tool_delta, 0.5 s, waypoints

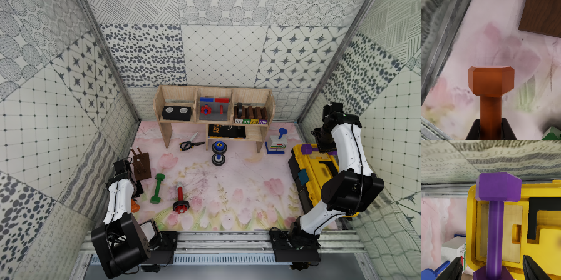R 526 630 476, 38 90 23, 3 24 -97, 62. L -367 802 299, -31 94 13, 84 21 50, 20. Camera 881, 1 78 62, 100 -1 0

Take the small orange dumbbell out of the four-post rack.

R498504500499499501499 L494518535489506498480
